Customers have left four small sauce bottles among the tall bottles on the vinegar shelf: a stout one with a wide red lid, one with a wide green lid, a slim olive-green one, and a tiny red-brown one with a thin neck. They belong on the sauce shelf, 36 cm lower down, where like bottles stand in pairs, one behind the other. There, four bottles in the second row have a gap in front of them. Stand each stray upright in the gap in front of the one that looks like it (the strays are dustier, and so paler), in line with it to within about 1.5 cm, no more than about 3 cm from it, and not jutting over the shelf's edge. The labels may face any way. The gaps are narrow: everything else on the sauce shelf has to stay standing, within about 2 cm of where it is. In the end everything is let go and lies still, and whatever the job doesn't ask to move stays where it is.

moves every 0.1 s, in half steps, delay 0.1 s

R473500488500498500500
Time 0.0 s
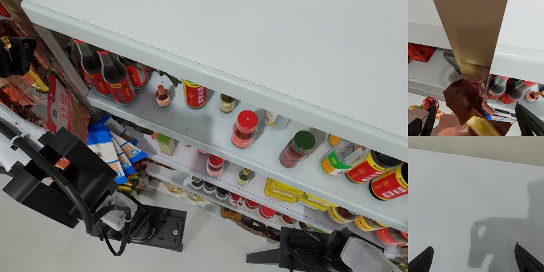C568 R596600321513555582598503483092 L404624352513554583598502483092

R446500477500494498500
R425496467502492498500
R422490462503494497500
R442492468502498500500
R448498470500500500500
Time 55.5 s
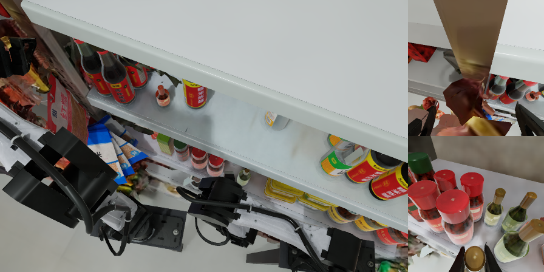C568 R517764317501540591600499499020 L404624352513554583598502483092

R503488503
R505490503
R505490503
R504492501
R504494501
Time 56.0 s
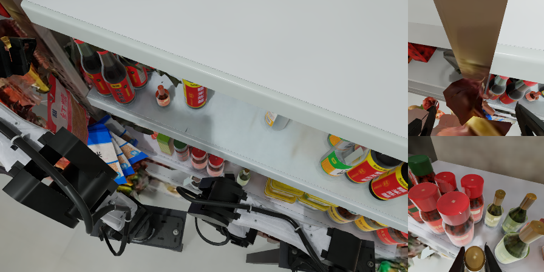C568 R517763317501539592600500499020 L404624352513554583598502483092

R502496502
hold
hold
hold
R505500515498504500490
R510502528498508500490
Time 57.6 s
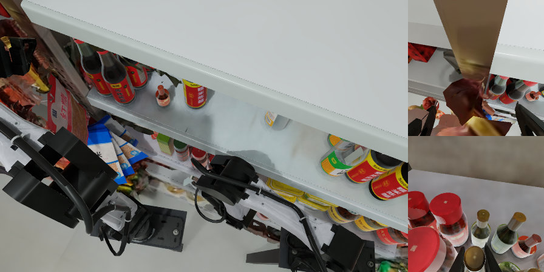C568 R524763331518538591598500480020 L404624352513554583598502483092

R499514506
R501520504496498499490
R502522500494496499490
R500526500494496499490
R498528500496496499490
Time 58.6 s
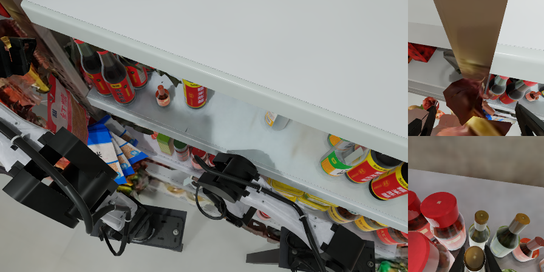C568 R525765333520537591598499479020 L404624352513554583598502483092

R496512499
R497512497
R499510496
R500506498
hold
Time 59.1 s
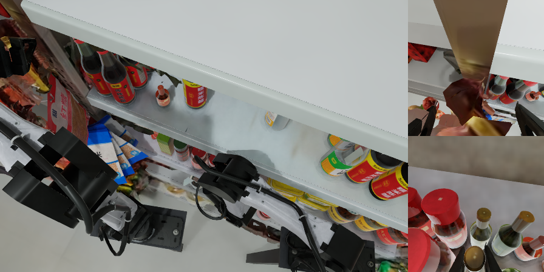C568 R525767333519539590598499480020 L404624352513554583598502483092

hold
R498496500500500502514
R496490501500500502513
R492478490500500502511
R487466478
R485458469
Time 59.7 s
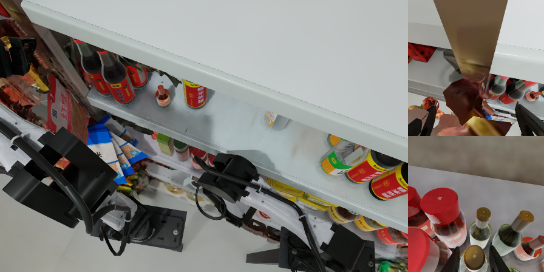C568 R525767332519539590598497480032 L404624352513554583598502483092

R473452463504502509500
R469446452505504511500
R469442441505504513500
R463432436506498517500
R461428435504492520500
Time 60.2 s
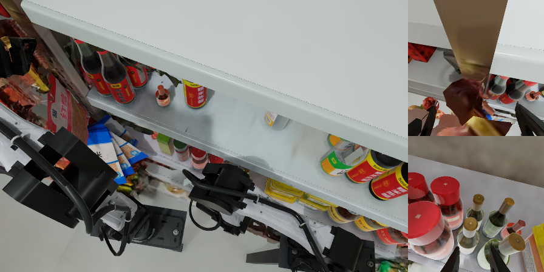C568 R524762321520542588598490482032 L404624352513554583598502483092

R466432438502490518500
R468420429497484513500
R470406421494476511500
R479386431491478514500
R490378445487482515500
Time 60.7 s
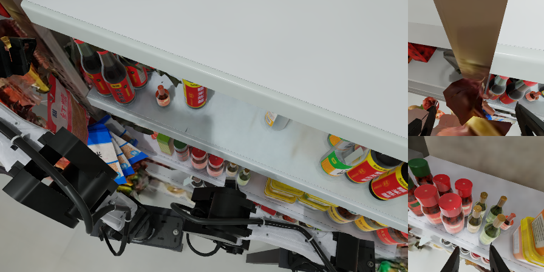C568 R519748306508545589599490496032 L404624352513554583598502483092

R497378466485488516500
R495380477485490518500
R482386492487490515500
R472390502488490513500
R451394521490492512500
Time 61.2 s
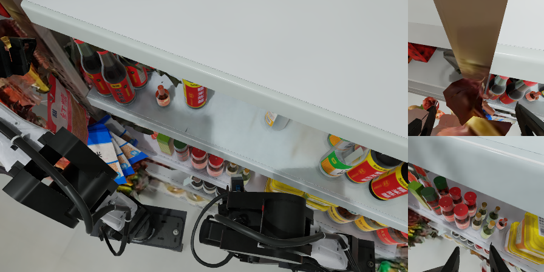C568 R519723301499552585600496504032 L404624352513554583598502483092

R442396535492496510500
R426404553492500508500
R407404563492502512500
R413420562494504511500
R423436558496504511500
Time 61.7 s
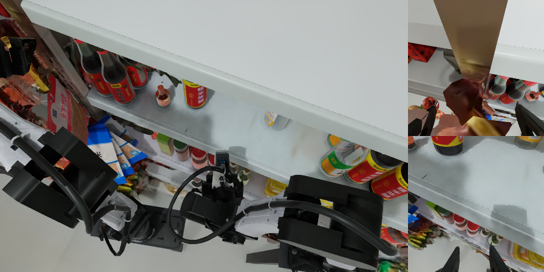C568 R507704311500556583600497502032 L404624352513554583598502483092

R432446554496504509500
R454466535497502507500
R455478537497502503500
R452486541496504499500
R438478555498506500500
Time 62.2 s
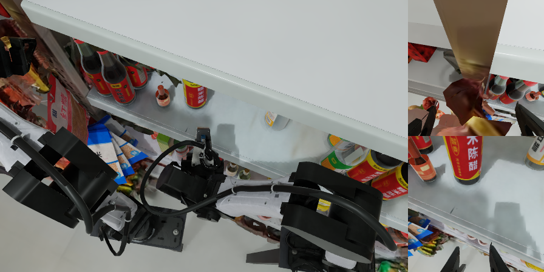C568 R497695320501557582600501498032 L404624352513554583598502483092

R455482539499504504500
R455484537501504504500
R450486542500506500500
R441484548502508500500
R438482553504510501500
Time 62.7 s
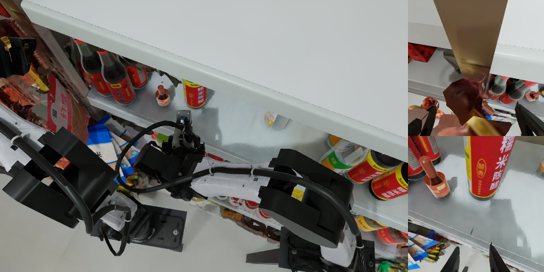C568 R485692330506558582600500493032 L404624352513554583598502483092

R436480555509510502500
R445484547509510502500
R457486544511510502500
R462488543509510502500
R468488542509510502500
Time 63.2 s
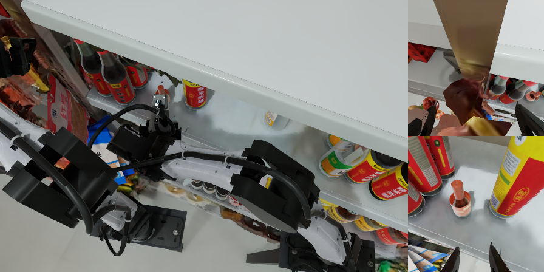C568 R473690340510555583599498490032 L404624352513554583598502483092

R473490537509508502500
R485492524507506503500
R493496522504506501500
R496496521
R497498525
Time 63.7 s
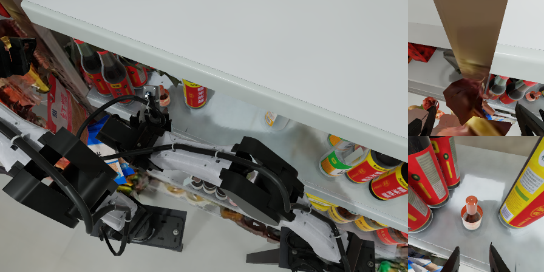C568 R468688345512552584599499486032 L404624352513554583598502483092

R499500523
R498500521
R496500519
R494500520504500499500
R495500513
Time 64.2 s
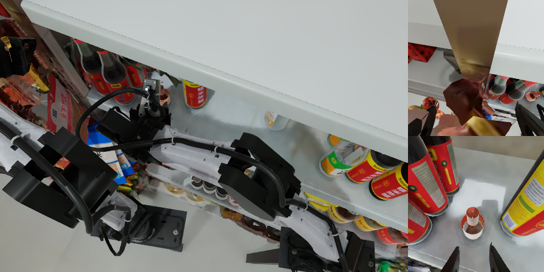C568 R468688349513552585599500485032 L404624352513554583598502483092

R495502507
R497500505
R497498505
R497500505
R497500505
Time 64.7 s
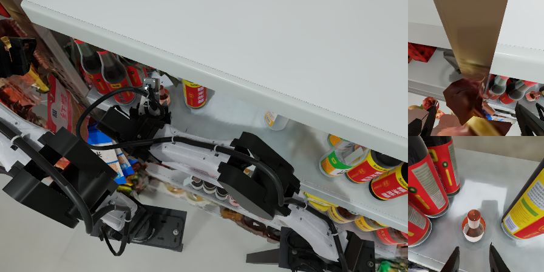C568 R468688350513551585599499485032 L404624352513554583598502483092

R497500503
hold
hold
hold
hold
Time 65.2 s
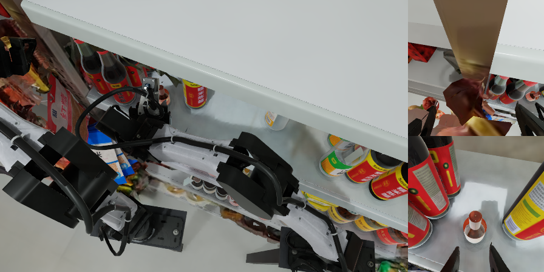C568 R468688351513551585599499485032 L404624352513554583598502483092

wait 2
R504498518498500500512
R504498530498500500512
R508498537498500498506
R506502529
R500506520
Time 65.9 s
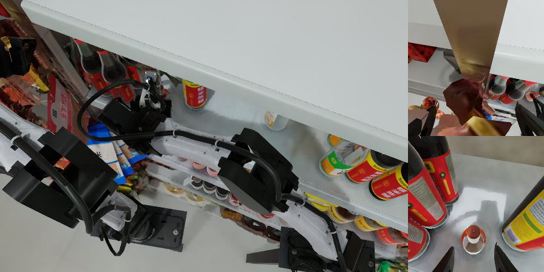C568 R469687356515550585599500483044 L404624352513554583598502483092

R495506515
R495506515
R498506517
R500506516
R500506516
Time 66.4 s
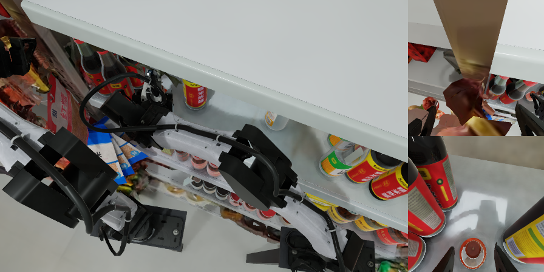C568 R469687360515550585599499483044 L404624352513554583598502483092

R496506511
R495504505
R494506499
R493506497
R493506497
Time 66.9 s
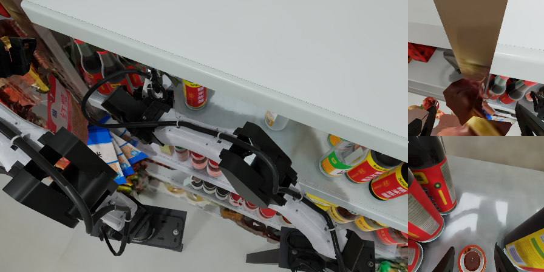C568 R470687362515550585599498483044 L404624352513554583598502483092

R495506497
R496504499
R498504498
hold
hold
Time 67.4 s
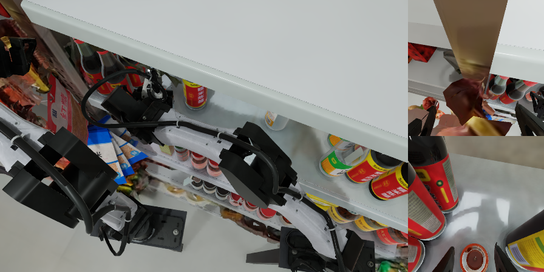C568 R469688361514551585599499485044 L404624352513554583598502483092

hold
hold
R502500500500500500460
R502500500500500500460
R502500500500500500480
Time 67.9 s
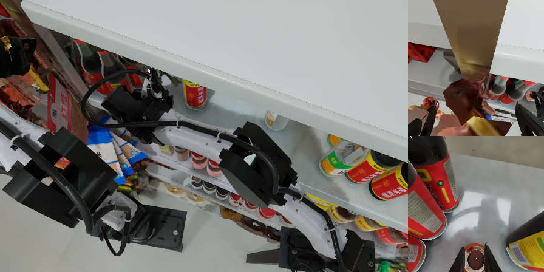C568 R469688361513551585599499485018 L404624352513554583598502483092

R502500500500500500485
R502500500500500500485
R502500500500500500485
R510470488
R516440478502500502490
R525430454
R528422432503498503490
R519420447506498507490
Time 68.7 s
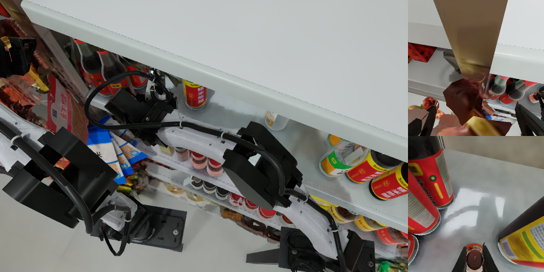C568 R473688358515553583599495485015 L404624352513554583598502483092

R513420438507496513490
R517420429509496514490
R522422425509498514490
R522422425512496518490
R526428425512496518490
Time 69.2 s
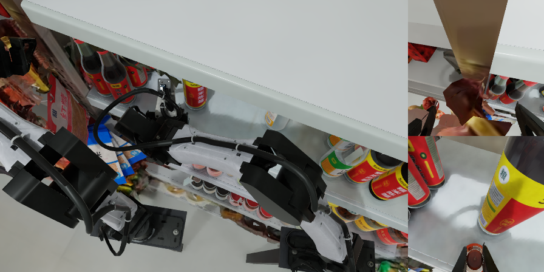C568 R479686345513556582599492490015 L404624352513554583598502483092

R529436428512496516490
R532446430512496516490
R534454431512496516490
R535458435509496514490
R538466438511496514490
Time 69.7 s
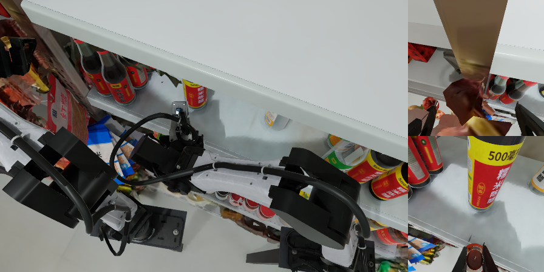C568 R487685330507556582600494496015 L404624352513554583598502483092

R538474438511496514490
R539478442509498512490
R542488450511500512490
R543494456512500516490
R544496460511502514490
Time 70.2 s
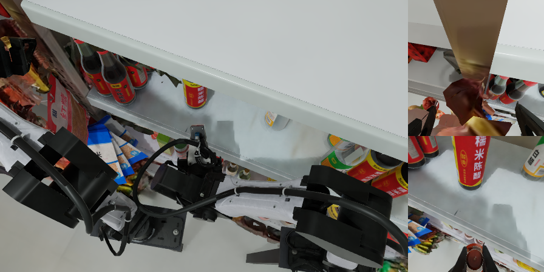C568 R497690318501557582600496501015 L404624352513554583598502483092

R545504463512502510490
R544508468513504512490
R543510472512506510490
R545514474512506508490
R541518474514506509490
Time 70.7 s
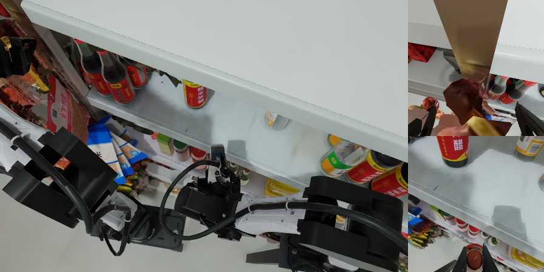C568 R507699310500557582600496503015 L404624352513554583598502483092

R543526474512506508490
R545538474511506504490
R547548473511508502490
R542542476511508502490
R539546481511510502490
